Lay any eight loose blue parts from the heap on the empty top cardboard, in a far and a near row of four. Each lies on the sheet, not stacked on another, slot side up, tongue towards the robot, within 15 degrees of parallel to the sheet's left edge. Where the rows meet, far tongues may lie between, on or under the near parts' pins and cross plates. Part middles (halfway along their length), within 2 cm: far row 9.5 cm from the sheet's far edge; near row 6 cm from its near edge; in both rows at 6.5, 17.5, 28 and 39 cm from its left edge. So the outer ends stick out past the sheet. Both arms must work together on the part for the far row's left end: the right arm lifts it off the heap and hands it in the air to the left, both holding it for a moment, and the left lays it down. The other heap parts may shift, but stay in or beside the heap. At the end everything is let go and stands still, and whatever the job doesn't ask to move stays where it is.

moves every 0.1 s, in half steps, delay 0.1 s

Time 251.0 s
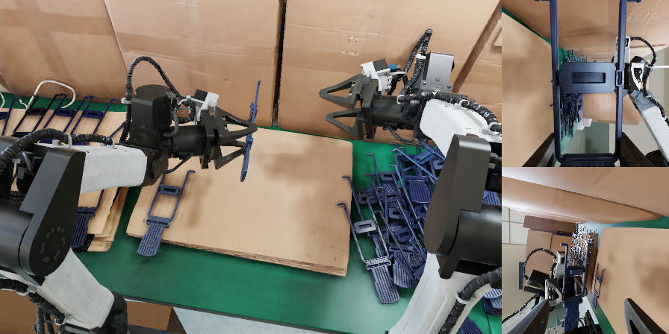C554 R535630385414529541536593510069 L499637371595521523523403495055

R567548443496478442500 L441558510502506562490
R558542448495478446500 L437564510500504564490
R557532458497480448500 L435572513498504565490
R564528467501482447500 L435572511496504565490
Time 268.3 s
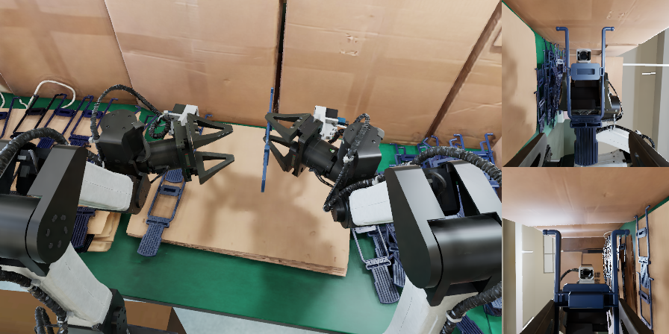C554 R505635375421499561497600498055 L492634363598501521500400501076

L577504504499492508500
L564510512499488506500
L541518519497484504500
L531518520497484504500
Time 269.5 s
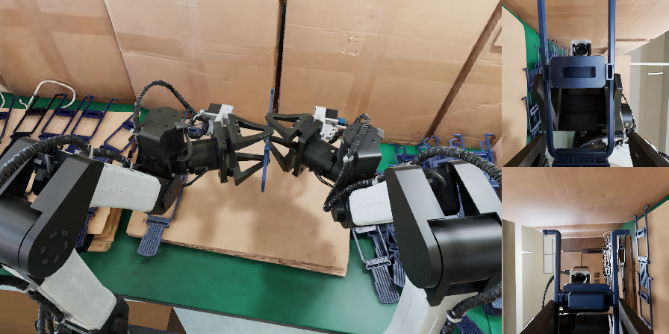C554 R506635375421499561497600497055 L508633362597504522504400500076

L500506502
L500504500
hold
hold
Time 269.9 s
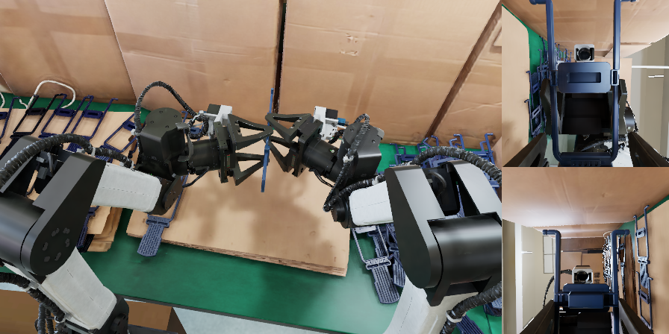C554 R506635375421499561497600497055 L508634363597505524505400501076

hold
L500502498500500500468
L500502498500500500468
L500502498500500500484
L500498498502500500491
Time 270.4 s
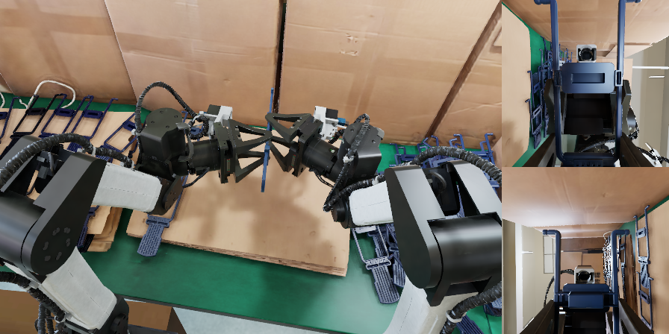C554 R506635375421499561497600497055 L508635363597505524505400501055

L500498498502500500491
L500498498502500500491
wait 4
R498500500500500500523
R500500500500500500523
R500500500500500500515
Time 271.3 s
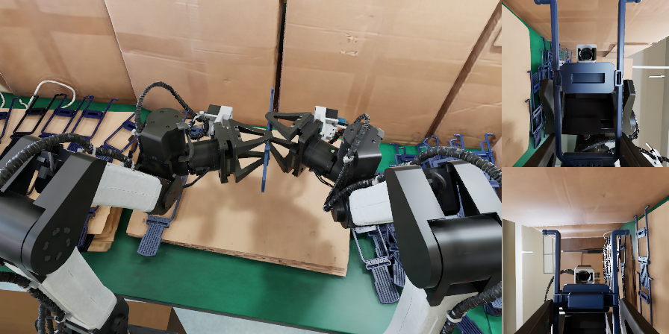C554 R506635375421499561497600498069 L508635363597505524505400501055

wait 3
R512500498
R524500497
R559502488
R588500480
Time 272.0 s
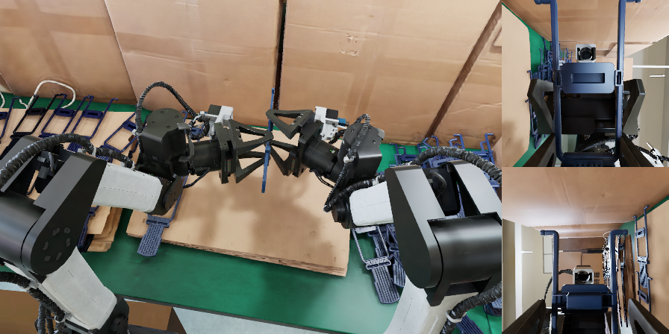C554 R507635375421500561497600497076 L508635363597505524505400501055

R597498467505492489460 L496502503501500504490
R583488453511482476460 L497504504501500508490
R558486438515472464461 L491512511503502520490
R547498429513468458481 L488518516504502530490
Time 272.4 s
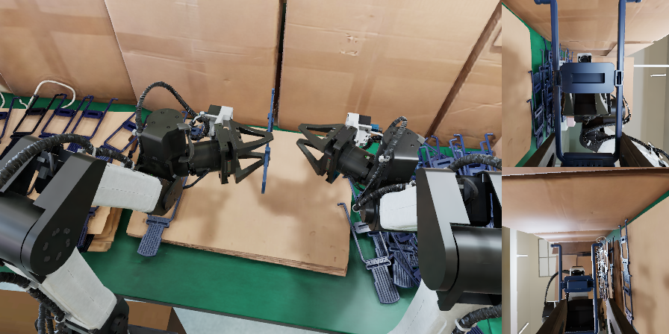C554 R523637372422505562504600497033 L508635363597507523507400500055

R543512428508466455491 L483520526505502540490
R543518428506464453500 L480528529506502548490
R542522422506464453500 L475540527503502554490
R543526410504464455500 L473552522500502559490
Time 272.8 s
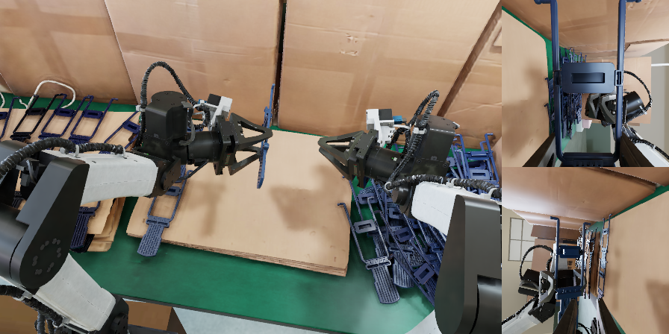C554 R531637365418521554528596505019 L506637367595521524523403493055

R543524400504464453500 L468556518500502561490
R547518395506462453500 L466556517500502561490
R548520393504462451500 L464560515498502561490
R547526395502464451500 L464566517496500561490
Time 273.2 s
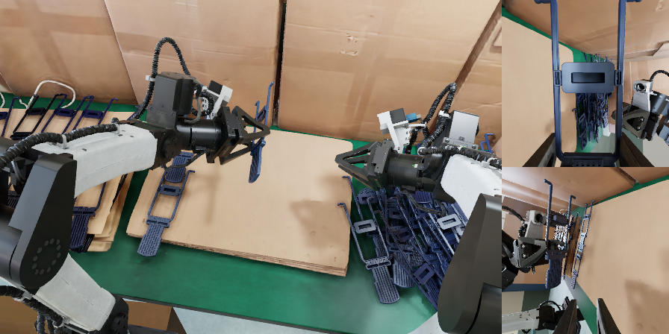C554 R540640356420538546549586515019 L503640372586543528547413487055

R543530396498464454500 L464570515494500563490
R542526402496466456500 L463566513494502563490
R545518409498468456500 L465560513496502561490
R547512415500470456500 L469556510496504561490
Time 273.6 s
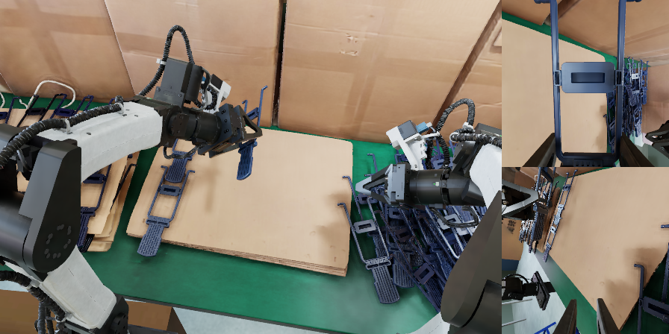C554 R548645344426558536567569527019 L498646378570563532570430485055

R548508417502470455500 L467558510496502561490
R550500419506472455500 L465556513496502561490
R550498419506472455500 L463552513496502561490
R550502419504472455500 L463550513498502561490
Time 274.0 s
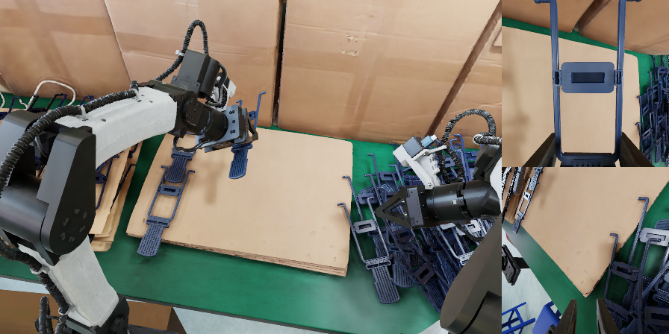C554 R557648334439573530578549539019 L495652382551579534586452482055

R545510415500472458500 L461550513498500561490
R543516412499474458500 L459552513498500563490
R537516414497476462500 L461552513498500563490
R536512421497476464500 L463550513498500561490
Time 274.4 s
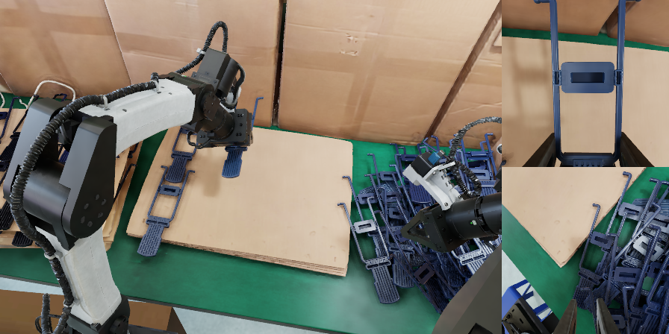C554 R566650325456586528582525551019 L492658386529588538595477481055

R527510432496480472500 L467560510496500549490
R522510441497482476500 L469568510494498535490
R512506454496488484500 L474570505493498523490
R506504465497492490500 L483564506494498515490
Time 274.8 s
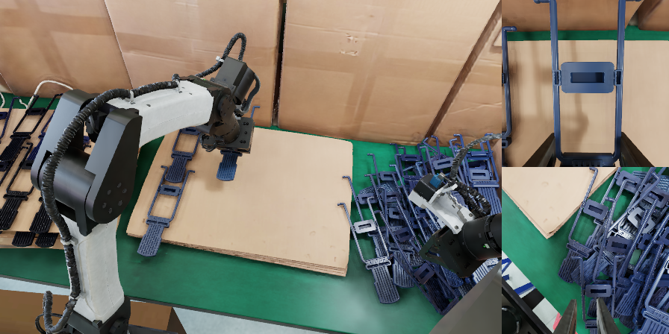C554 R572652317470592526580510559019 L489665389512591539598496480055

R499500476496496497500 L488556502493500511490
R495500480 L490552497493500509490
R494498485 L489540493493498507490
R492498485 L489532493493498507490
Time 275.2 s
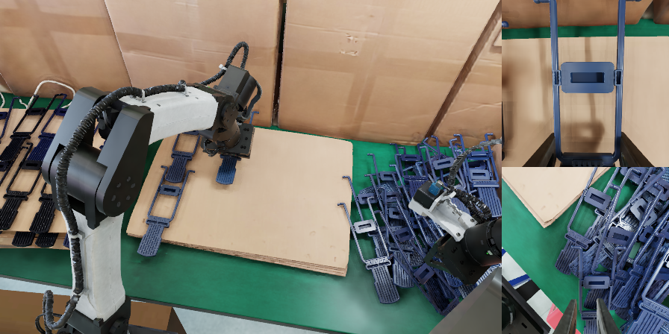C554 R573652315473593524578506562019 L489670390509591539598499480055

R492498487497504504500 L489528493493498507490
R492498487497504504500 L489528491493498507490
R492498487497504504500 L489528489491498507490
R491498489497502504500 L489528489491498507490
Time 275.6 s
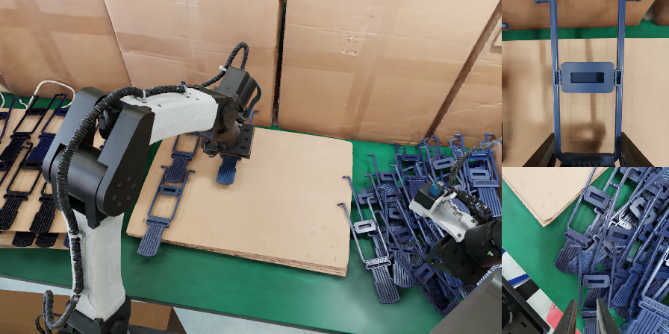C554 R574652315474593524578506562019 L489671391509591540598499480055

R491498489497502506500 L491524489491498505490
R491500493 L492516489493500505490
R493500495 L493508491494500503490
R496500499 L495504491
